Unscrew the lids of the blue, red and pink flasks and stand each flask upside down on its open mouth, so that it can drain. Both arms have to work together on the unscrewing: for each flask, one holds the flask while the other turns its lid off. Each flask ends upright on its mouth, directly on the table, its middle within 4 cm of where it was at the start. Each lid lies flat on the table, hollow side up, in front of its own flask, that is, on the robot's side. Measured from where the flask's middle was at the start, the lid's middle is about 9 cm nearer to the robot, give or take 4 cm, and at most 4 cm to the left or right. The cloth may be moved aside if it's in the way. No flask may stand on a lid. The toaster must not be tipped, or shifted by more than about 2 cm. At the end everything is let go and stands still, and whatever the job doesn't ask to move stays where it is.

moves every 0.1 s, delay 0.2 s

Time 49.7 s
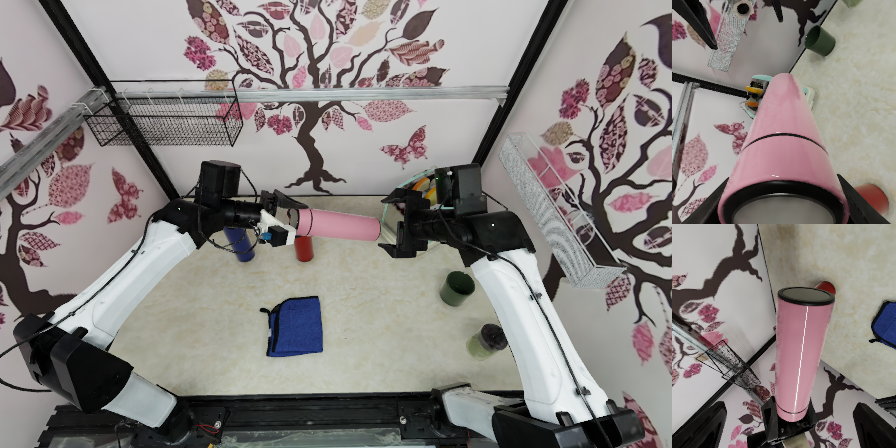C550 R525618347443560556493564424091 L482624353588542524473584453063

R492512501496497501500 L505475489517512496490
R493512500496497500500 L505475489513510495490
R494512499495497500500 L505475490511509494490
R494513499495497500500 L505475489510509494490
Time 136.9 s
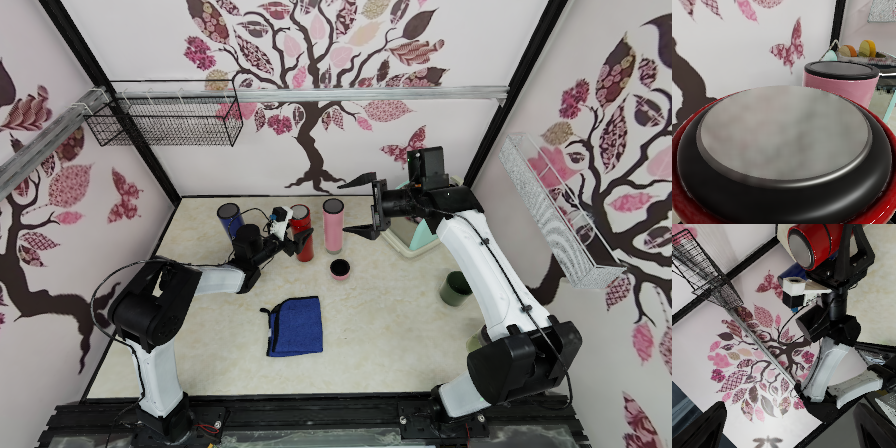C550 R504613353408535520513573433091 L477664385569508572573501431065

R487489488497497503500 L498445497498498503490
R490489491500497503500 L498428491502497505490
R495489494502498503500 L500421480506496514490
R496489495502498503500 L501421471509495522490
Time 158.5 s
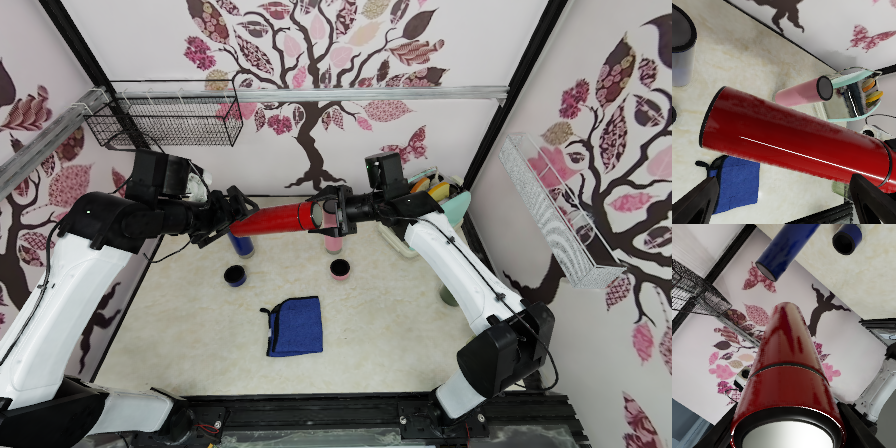C550 R485617350407535513512561422064 L450616348540570559581443514090

R498496500 L491497488467462450500
R499496501 L495498490470468456500
R499496501 L503503496478478467500
R499496501 L509508501484485476500
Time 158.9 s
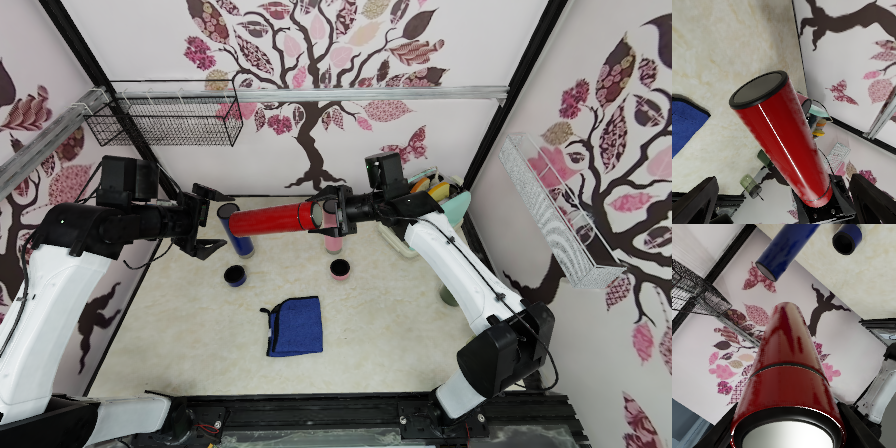C550 R485617350407535513512561422064 L443616346548566558524426563090

R498496500 L512510503490492485500
R499496501 L511508504495496491500
R499496501 L509504502498498495500
R499496501 L507505500498500497500
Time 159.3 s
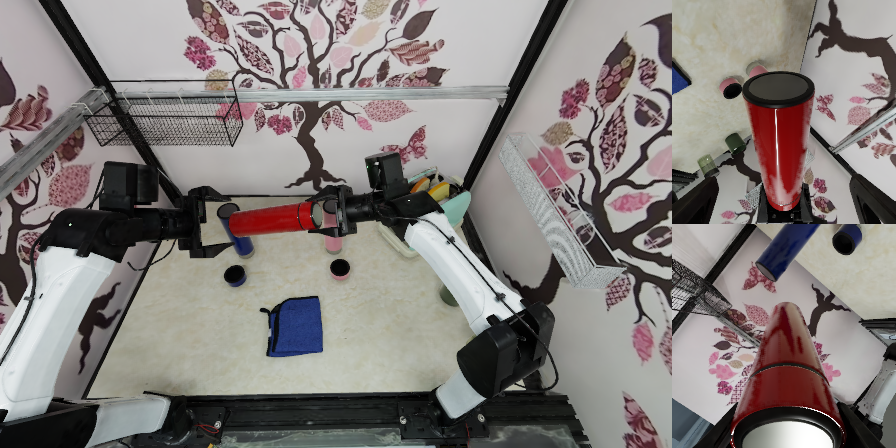C550 R485617350407535513512561422064 L443618348553563557492437577090

R498496500 L504505498498500498500
R498496500 L503506497497500499500
R499496500 L502507496497500499500
R499497501 L502507496497500499500
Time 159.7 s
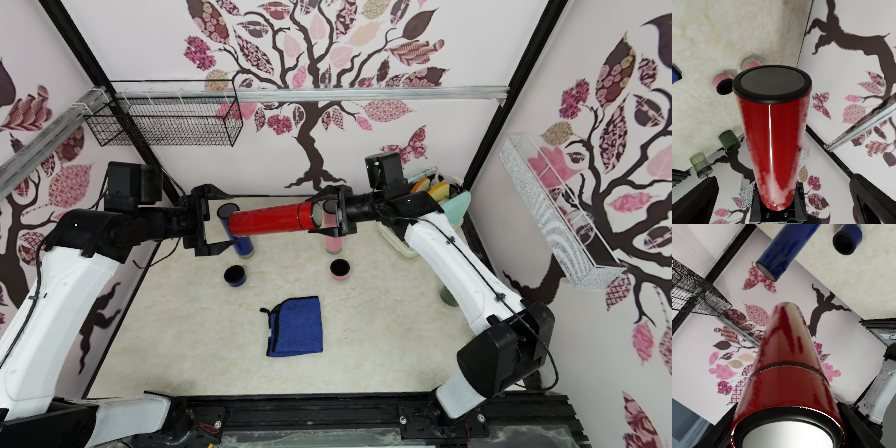C550 R485617350407534513512562422064 L445618349554560558488437577090

R499497501 L502507496497500499500
R499497500 L502507496497501499500
R499497500 L502507496
R499497500 L502507496
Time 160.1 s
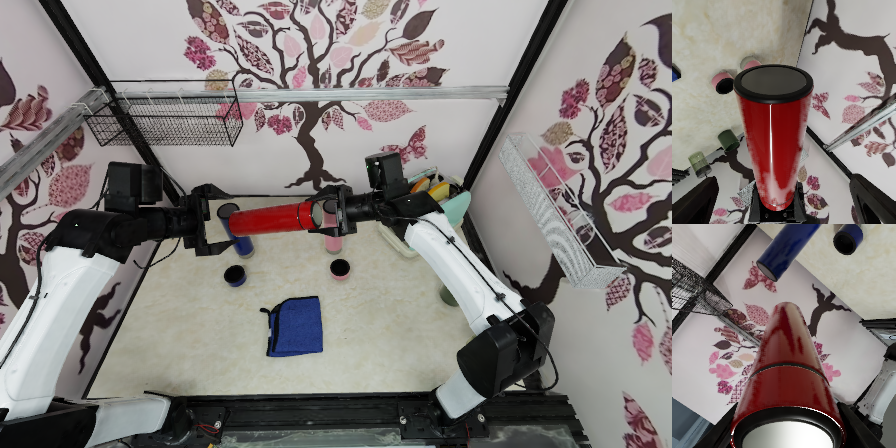C550 R485617350407534513512562422064 L445618349555560558488437577090

R499497500 L502507496
R499497500 L502507496
R499497500 L502506496
R499498500 L501503497
L501501497
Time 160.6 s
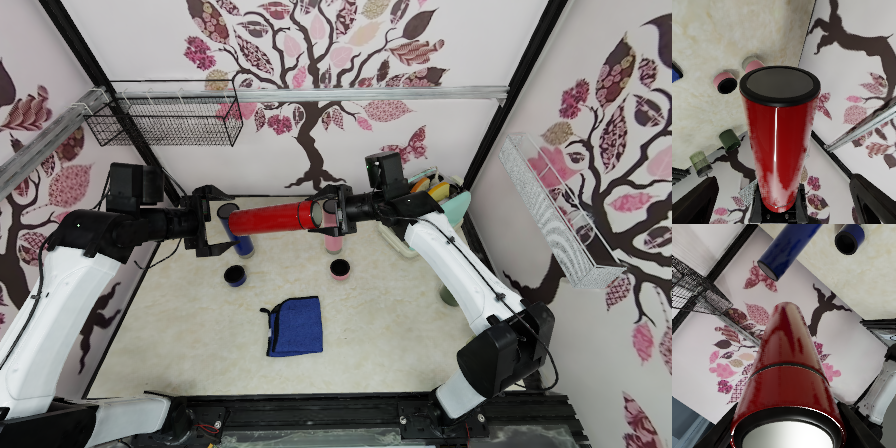C550 R485616351407534513512562423064 L445619349555561557488438578090

L501500497
L500500498
L500500498
L500500498
L500500498
L500500498
L500500498
L500500498
L500500498
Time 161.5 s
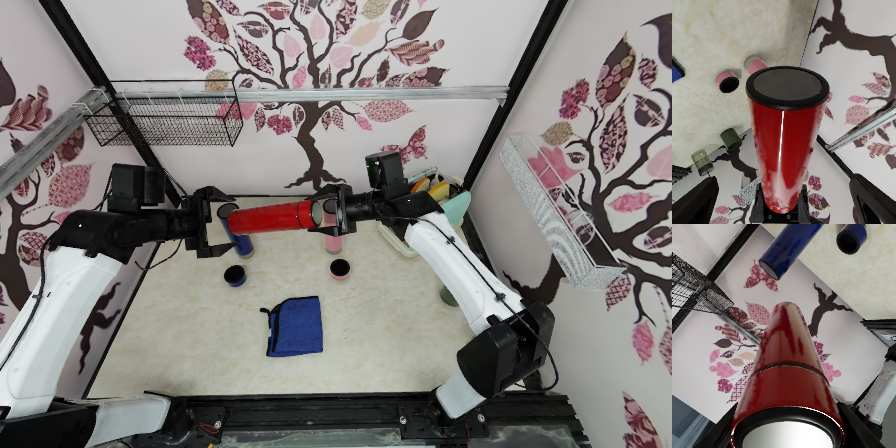C550 R485616351407533513511563423064 L446619349556561556488439578090

L500500498
hold
hold
hold
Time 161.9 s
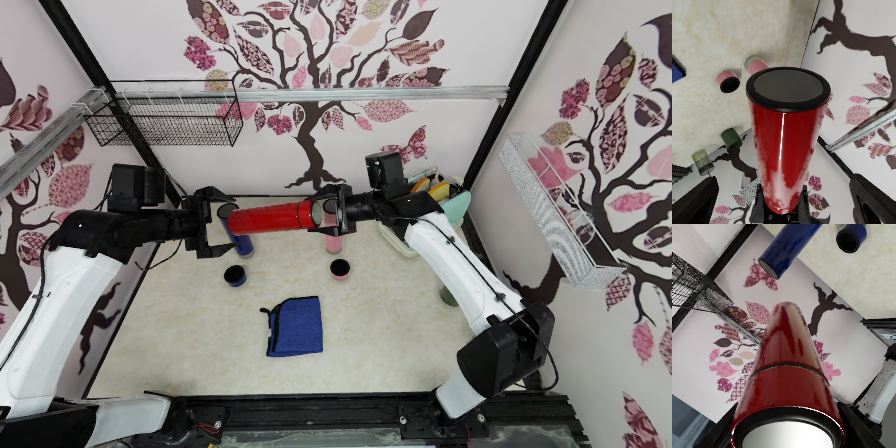C550 R485616350407533513512563423064 L446620348555561556488439578090

hold
L502501502
L504504505
L511510513501500501500
L517517522501499502500
L521523530501498503500
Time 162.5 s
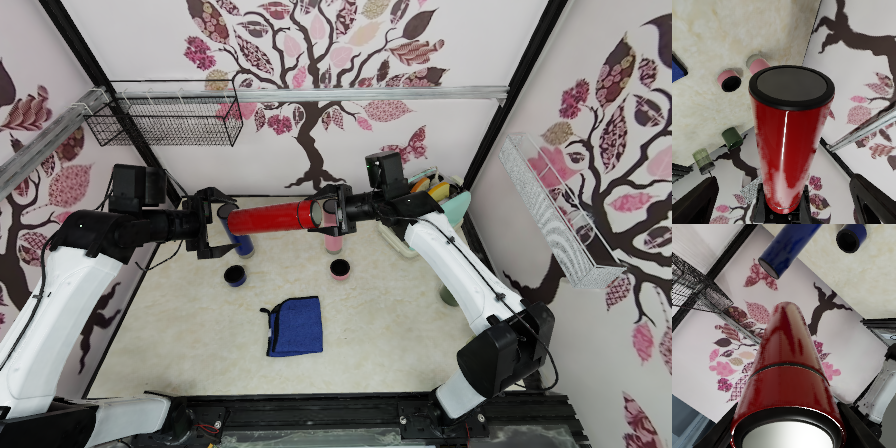C550 R485616350407533513512563423064 L446620348556562555488440579090

L521527535501497503500
L517524532502496502500
L513518528503496502500
L507510521504496501500
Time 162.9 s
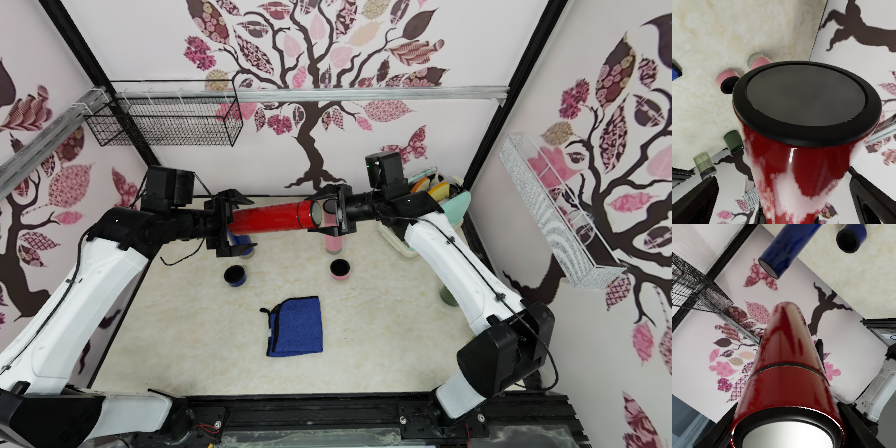C550 R485616350407533513512563423064 L454627353556564553491441580090

L504505517504497501500
L501504513503497501500
L500504511502498501500
L499505509501498501460
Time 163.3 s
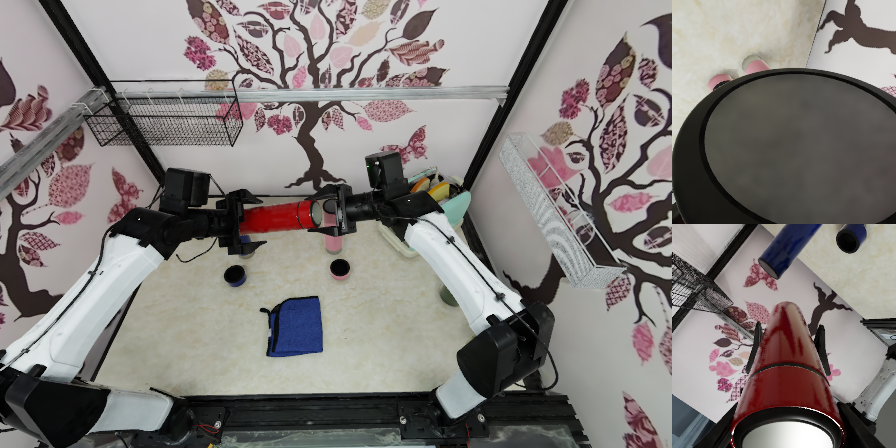C550 R485616351407533513512563423064 L457629357555563555490439579090

L499506509500498501460
L499506508500498502460
L500506508500498501460
L499507508500499501460
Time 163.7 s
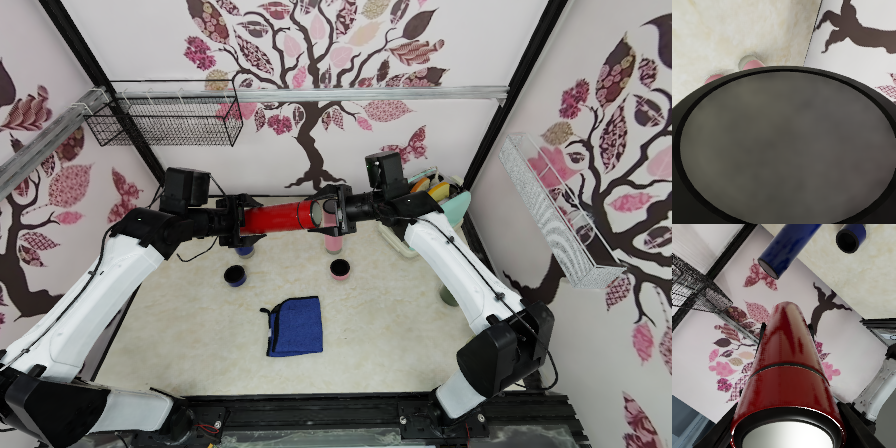C550 R485616350407533513512563423064 L457629358555562556490438578066

L499507508500499501460
L500506508
L500506508
L500506508
L500506508
R501499500503499499490 L500506508
R501499500505499499490 L499506507
R500499499515495497490 L499503506
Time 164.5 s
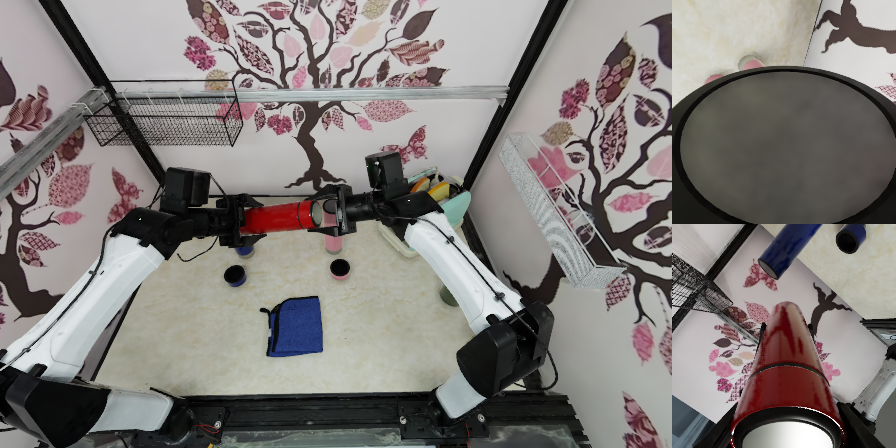C550 R485616351407533513512563423064 L457629358555562556490438578066

R499499498525491496490 L499501503
R499501497542485493490 L498500502501498501490
R499502497555480490490 L498498502
R499503497567475488490 L498497502501498500490
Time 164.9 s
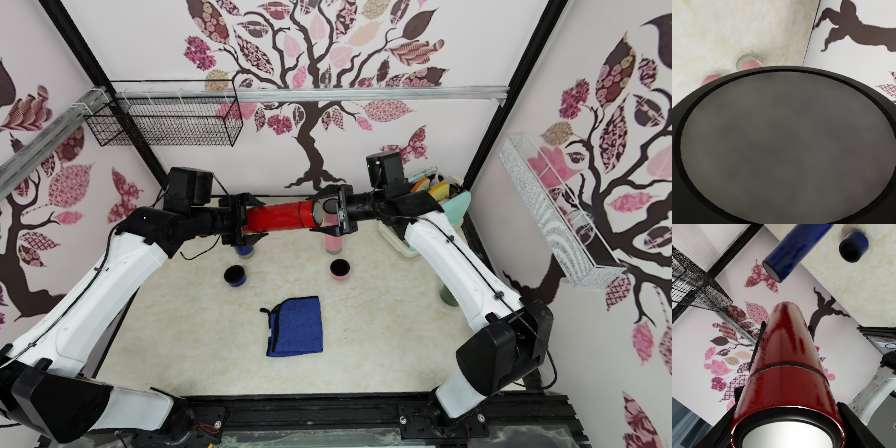C550 R486617352407534514515570430064 L458630359555561556490438578066

R499505496574472486490 L498496501
R499506496576471486490 L499494501502499499490
R499508496577471485490 L499492502
R499509496576470485490 L499491502503500499490
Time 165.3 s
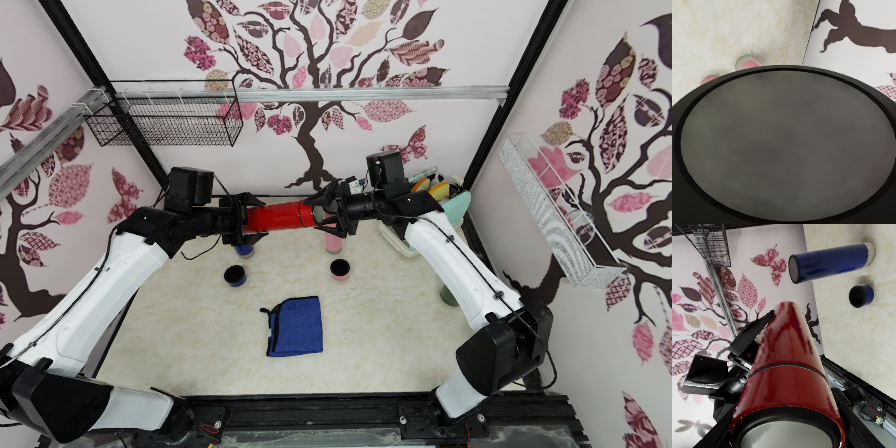C550 R486617352407534514532594488064 L458630359555561557489438578066

R499511496576470484490 L499490502504500499490
R499511496576470484490 L499489503505500499490
R499512495575470484490 L500488503505500499490
R499511495575470484490 L500488503505500499490
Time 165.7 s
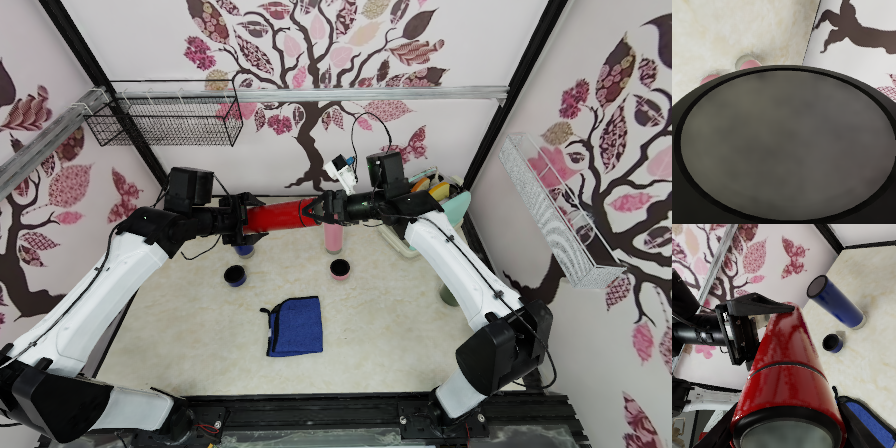C550 R486617353407534515535569563064 L458630359555561557489438578066

R498512493575469484490 L502487502505501498490
R499511492574469484490 L503487501505501498490
R501511492574469484490 L503486501505501498490
R507509491571470484490 L503486502505501498490
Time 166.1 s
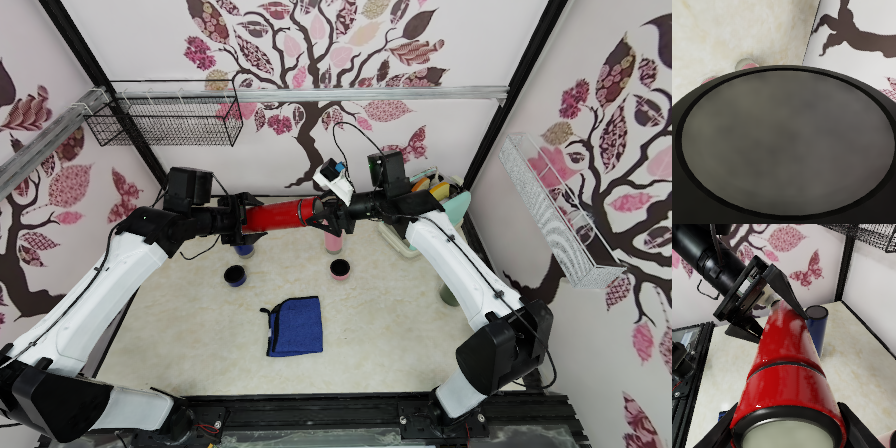C550 R486617354407534516517499599064 L457630360554562557488438578066

R513507491569470485490 L503486502505501498490
R522503489560473486490 L503486502505501498490
R527501486552476487490 L503486502505501498490
R528501484533483491490 L503486502505501498490
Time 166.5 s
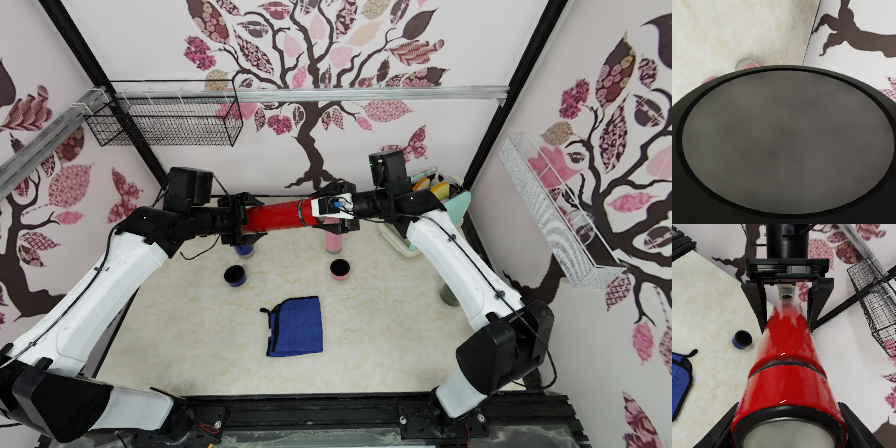C550 R488616354407534516486431571064 L457630360554562557488438578066

R527502483517490493490 L503487501505501498490
R522503481503495495490 L502487501505501498490
R518504481496498497490 L502487501505501498490
R512506482492499497490 L502488501505501498490
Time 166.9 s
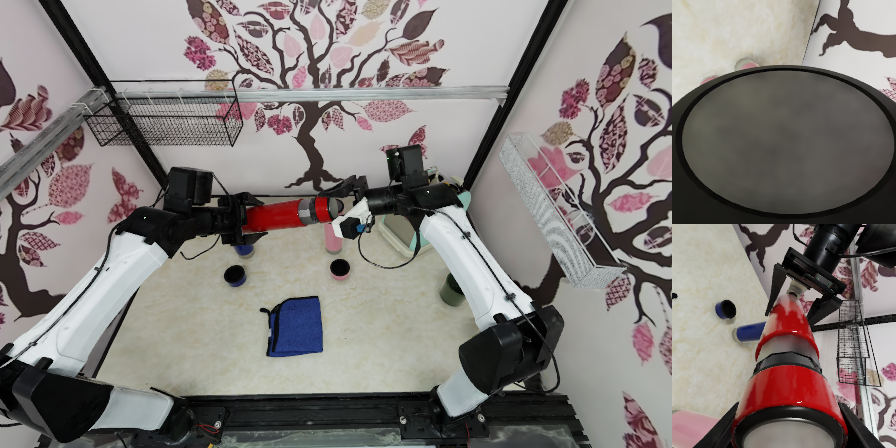C550 R494614354407534515474411536064 L457630360554562557488438578066

R508509484490500497490 L502488501504501498490
R506511486490500497490 L502488501504501498490
R505511488490500497490 L502488500504501499490
R505511488490501497490 L502488500504501499490
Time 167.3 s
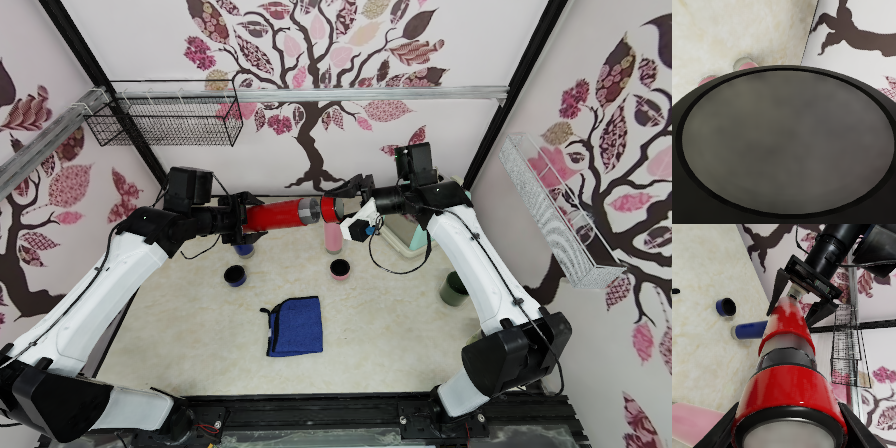C550 R498612352407533515472409531064 L457630360554561558488438577066

R505511489490501497490 L502488500504501498490
R505512490489501497490 L501488501504501498490
R505512490489501497490 L501488501504501498490
R505512490489501498490 L501488501504501499490
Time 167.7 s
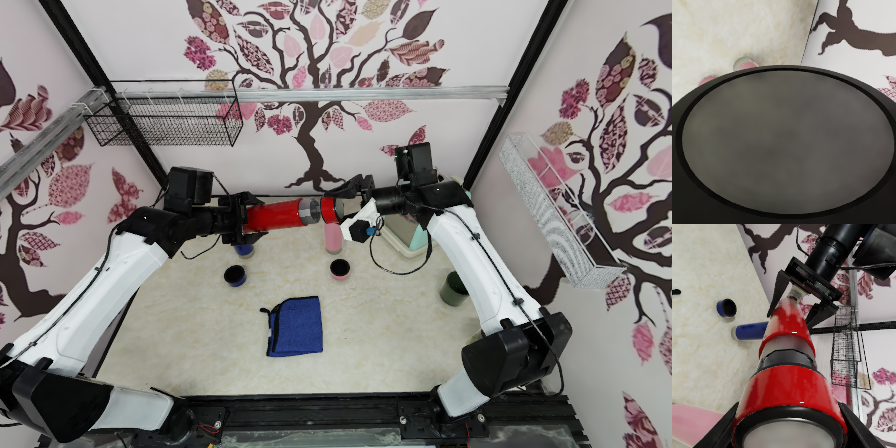C550 R498611352407533514472409531064 L457630360554561558488438577066

R505512490490501498490 L501489501504501499490
R505513490489502497490 L501488501504501498490
R505513491490502497490 L501488501504501498490
R505513491490502497490 L501488501504501499490
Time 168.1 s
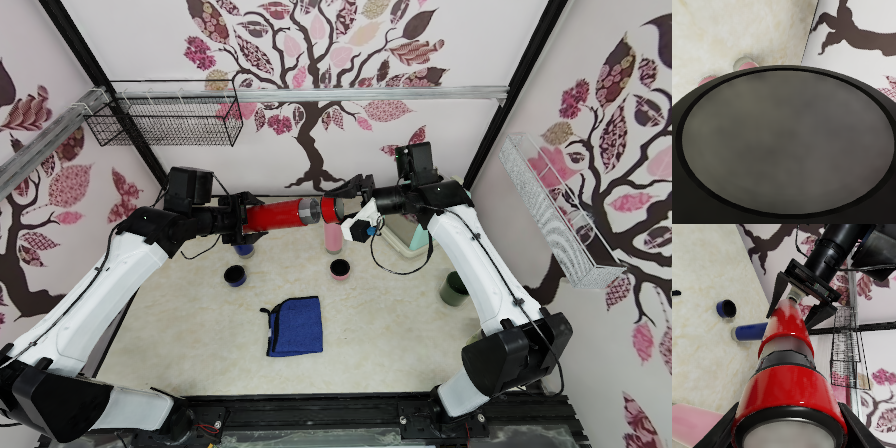C550 R498611351407533514472409531064 L457630360554561558488438577066

R505513491490502497490 L501488501504501499490
R505513491490502497490 L501488501504501498490
R505513491489502497490 L501489501504501498490
R504513491490502497490 L501488501504501499490
R504513493491502497490 L501488501504501499490
R503512494491501498490 L501488501504501498490
R503512495492501498490 L501488501504501498490
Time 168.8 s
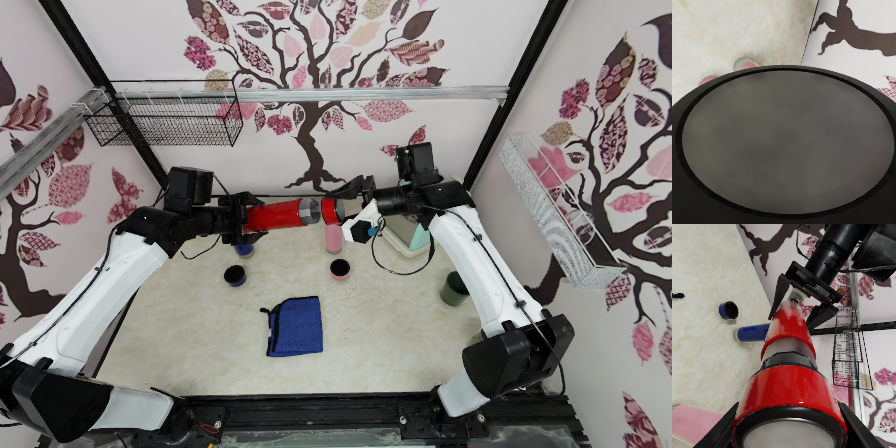C550 R498611350407534513472410532064 L457630360554561558488438577066

R503512495492501498490 L501488501504501499490
R502512495492501498490 L501489501504501499490
R502511495492501498490 L501488501504501498490
R502512495492501498490 L501488501504501498490
R502511495492501498490 L501488501504501499490
R502511495492501498490 L501488500504501499490
R502511495492501498490 L501489501504501498490
R502511495492501498490 L501489501504501498490
R502511495492501498490 L501488501504501499490
R502510496494501498490 L501488501504501499490
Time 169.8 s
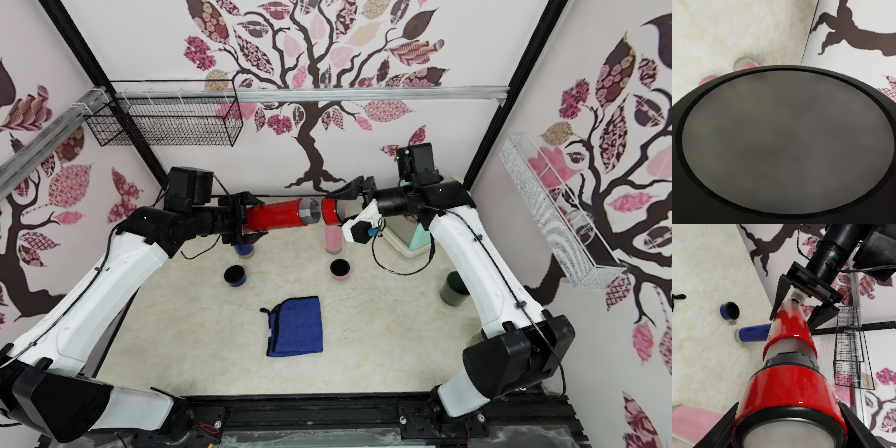C550 R498612350407534513472410533064 L457630360554561558488438577066

R501507497496501498490 L501488501504501498490
R501504499 L501488501504501498490
L501489501504501499490
L501489501504501499490
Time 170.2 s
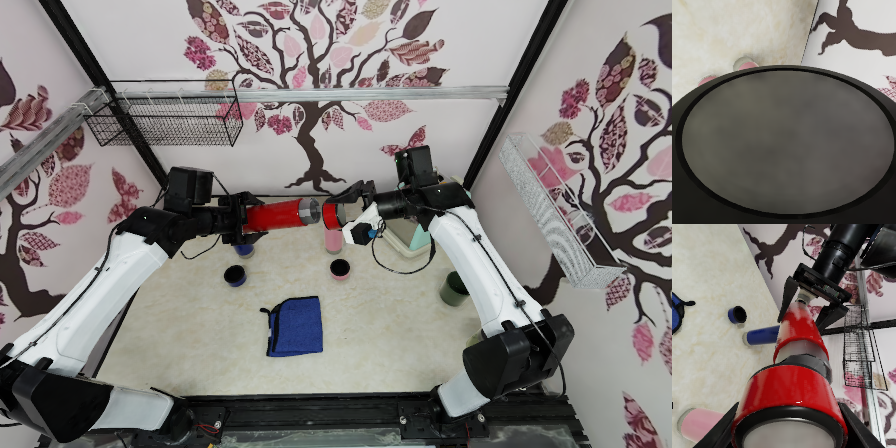C550 R499614349407536511471412538064 L457630360554561558488438577066

L501488501504501498490
L502490501508504501490
L502493501512507505490
L504500504524515514490
L506507505535522522490
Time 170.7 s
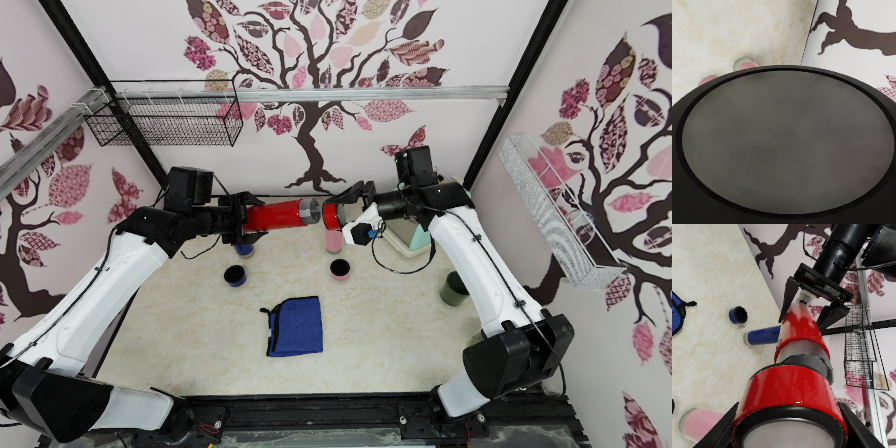C550 R499614349408536511470413539064 L457630360554561558489437577066

L508509510547528531490
L510503515558533537490
L513495525566535542490
L515490531570535545490
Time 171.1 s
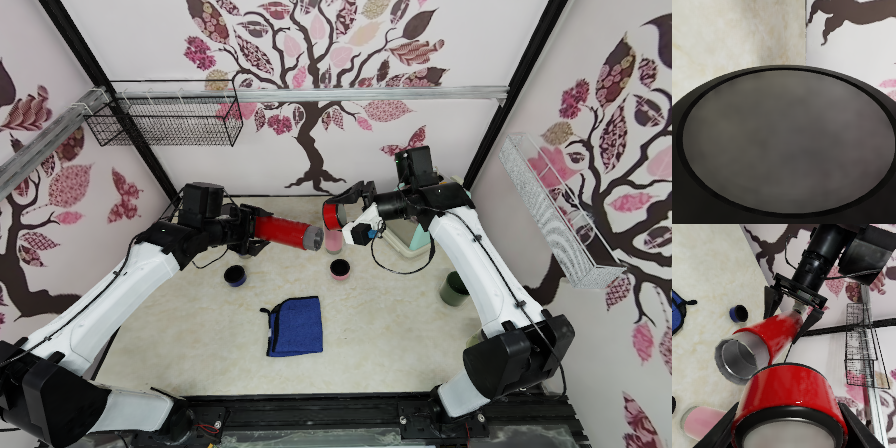C550 R499614349408537512470413539064 L459641361554560559520423561066

L518487538572533547490
L520491544572531549490
R498502503498502501490 L521496547569526549490
R495505507496503502490 L521496547566523547490
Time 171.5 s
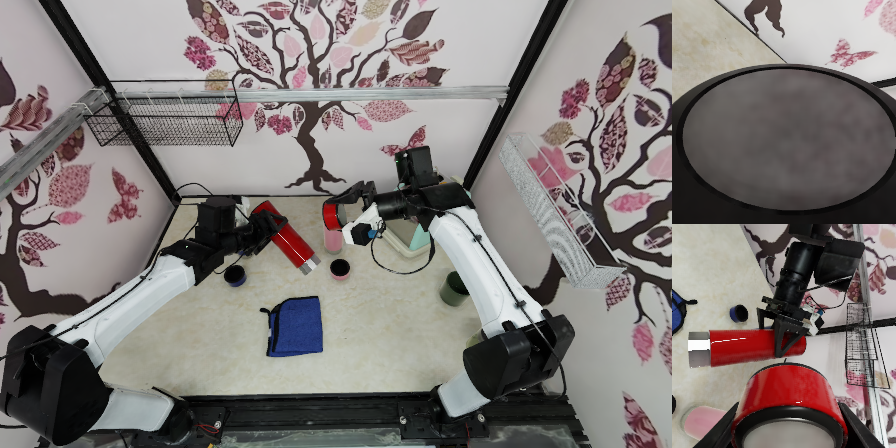C550 R499614349408537512470413539064 L464647368555548568566425500066

R488512516491508505490 L519492541558517540490
R482516526488513508490 L516489535550513533490
R474519530482517513490 L511489524538508522490
R469515532480520517490 L507491517528505513490
